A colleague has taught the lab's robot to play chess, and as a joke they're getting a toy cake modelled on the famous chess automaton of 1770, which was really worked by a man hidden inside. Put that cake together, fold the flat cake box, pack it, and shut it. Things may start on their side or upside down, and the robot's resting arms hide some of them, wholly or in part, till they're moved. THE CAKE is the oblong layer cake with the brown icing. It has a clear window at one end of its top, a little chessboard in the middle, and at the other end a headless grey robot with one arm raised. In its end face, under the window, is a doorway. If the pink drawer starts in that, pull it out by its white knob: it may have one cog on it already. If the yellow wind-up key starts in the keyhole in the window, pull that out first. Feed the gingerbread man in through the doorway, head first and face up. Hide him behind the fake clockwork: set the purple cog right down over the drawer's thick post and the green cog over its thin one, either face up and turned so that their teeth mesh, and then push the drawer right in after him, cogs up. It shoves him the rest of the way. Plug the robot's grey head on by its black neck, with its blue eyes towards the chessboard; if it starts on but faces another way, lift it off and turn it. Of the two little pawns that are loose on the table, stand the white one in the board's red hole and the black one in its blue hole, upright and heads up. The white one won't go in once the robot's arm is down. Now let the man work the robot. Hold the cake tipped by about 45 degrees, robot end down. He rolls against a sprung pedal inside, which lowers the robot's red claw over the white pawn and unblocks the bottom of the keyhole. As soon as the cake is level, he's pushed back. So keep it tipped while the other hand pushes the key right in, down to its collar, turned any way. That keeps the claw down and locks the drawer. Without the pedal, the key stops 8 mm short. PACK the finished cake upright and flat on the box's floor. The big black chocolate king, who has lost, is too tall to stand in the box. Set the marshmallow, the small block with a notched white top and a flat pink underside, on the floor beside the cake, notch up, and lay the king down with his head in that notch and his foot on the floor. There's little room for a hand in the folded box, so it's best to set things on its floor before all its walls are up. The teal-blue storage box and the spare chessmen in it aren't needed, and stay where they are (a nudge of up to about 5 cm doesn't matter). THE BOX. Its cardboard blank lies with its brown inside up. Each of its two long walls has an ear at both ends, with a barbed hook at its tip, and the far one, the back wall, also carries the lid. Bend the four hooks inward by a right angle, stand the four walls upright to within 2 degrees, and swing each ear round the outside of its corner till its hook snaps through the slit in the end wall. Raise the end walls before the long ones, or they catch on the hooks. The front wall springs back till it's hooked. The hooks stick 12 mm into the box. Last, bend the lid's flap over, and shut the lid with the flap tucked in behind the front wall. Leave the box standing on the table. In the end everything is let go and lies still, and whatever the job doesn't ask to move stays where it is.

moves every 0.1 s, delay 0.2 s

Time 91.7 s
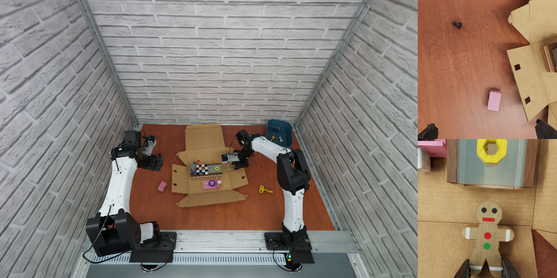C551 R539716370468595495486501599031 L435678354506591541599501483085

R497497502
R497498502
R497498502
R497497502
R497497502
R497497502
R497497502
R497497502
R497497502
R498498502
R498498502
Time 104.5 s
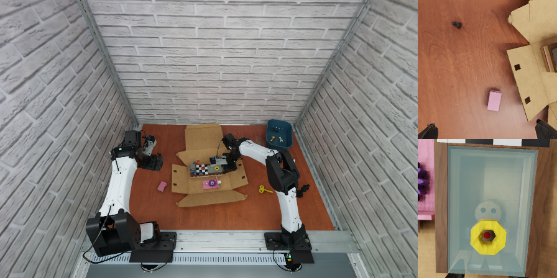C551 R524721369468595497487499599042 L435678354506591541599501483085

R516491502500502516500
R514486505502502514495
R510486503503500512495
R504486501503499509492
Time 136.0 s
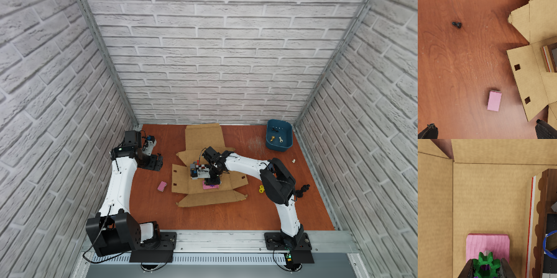C551 R499717347463593495488500599025 L435678354506591541599501483085

hold
R501502500
R502504501499501499500
R502507501
R502509501499500498500
R501510501
R501510501
R501511500
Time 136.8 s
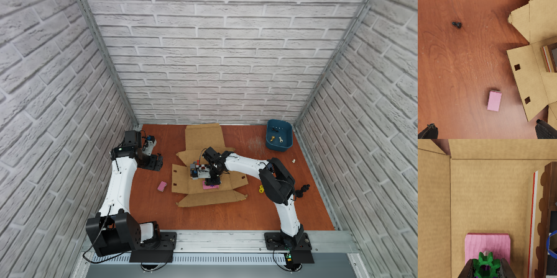C551 R500719347463593494489501599025 L435678354506591541599501483085

R501511500499499498500
R501508501
R500505501
R500500500500500500500
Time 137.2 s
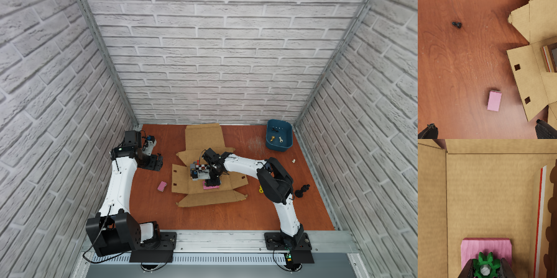C551 R500722347464593493489503599025 L435678354506591541599501483085

hold
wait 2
R500500500500500500514
R500500500500500500513
R500500501500500500508
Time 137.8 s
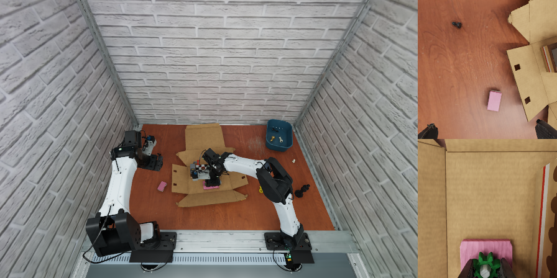C551 R500722347464593493489503599028 L435678354506591541599501483085

hold
hold
R501501502
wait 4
R501493501
R501485501
R501478501
R500470501
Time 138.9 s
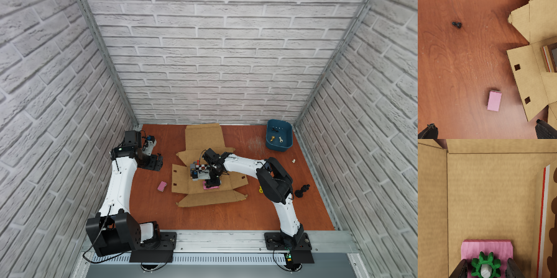C551 R500722347464593492489504599037 L435678354506591541599501483085

R503465502
R508461502503500500500
R522460503504499500500
R530459506506499501500
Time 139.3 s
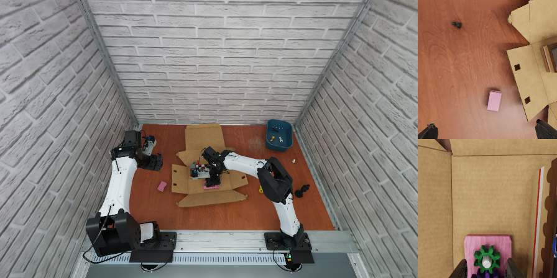C551 R501719347466593490489506599037 L435678354506591541599501483085

R526464506506498501500
R527479503505498500496
R524490500504497499500
R524496498504496499500
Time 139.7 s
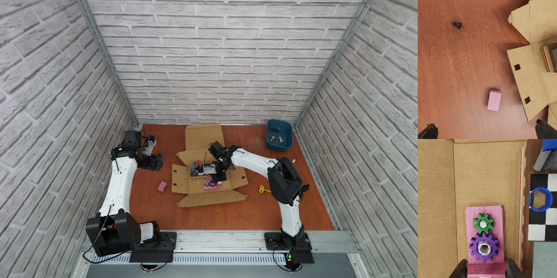C551 R508711350465593494491504600037 L435678354506591541599501483085

R518492501505496500500
R513488505507497502500
R509488505507497503500
R507489504506497502500
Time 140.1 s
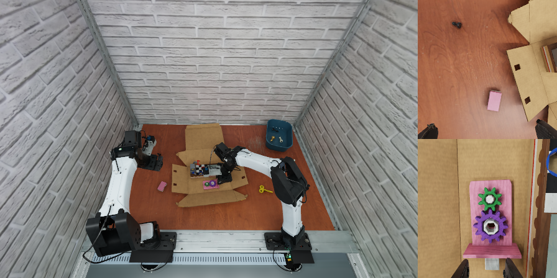C551 R515714348468594492490506599034 L435678354506591541599501483085

R506490504506497502500
R505490504506498502500
R506492503506498502500
R505489503506498502500
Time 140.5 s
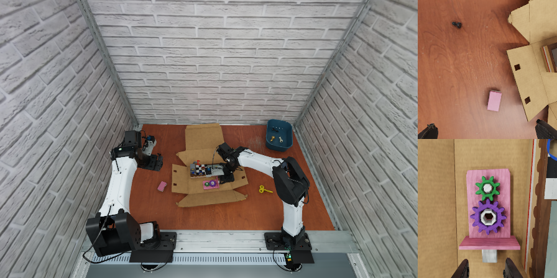C551 R518716349468594493489504599034 L435678354506591541599501483085

R502486504506498502500
R500484505506498502500
R499484504505498502500
R499484503505498502500
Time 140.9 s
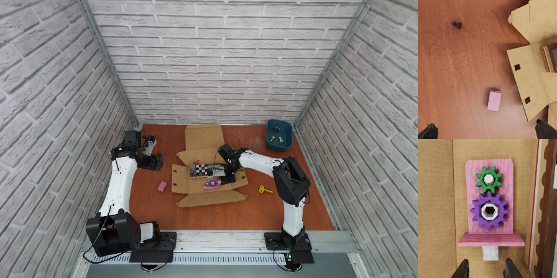C551 R520717349468595493489504599034 L435678354506591541599501483085

R499484503505498502500
R499484503505499502500
R499484503505499502500
R500484503505499502500
R500484503504499502500
R500484502504499502500
R500484502504499502500
R500484502504498502500
R499484502504498502500
R499484502504498502500
R499484502504499502500
R499484502504499502500
R499484502504499502500
R499484502504499502500
R499484502504499502500
R500486501504499501500
R500491500
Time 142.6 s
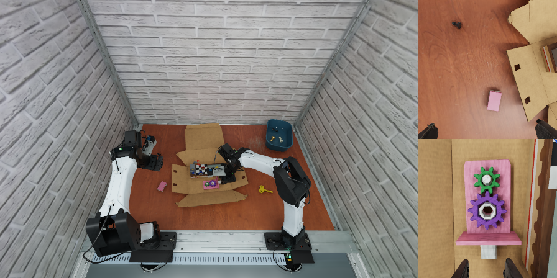C551 R520716349467594494489502599034 L435678354506591541599501483085

R501497499
R501502499
R502502499
R501502499
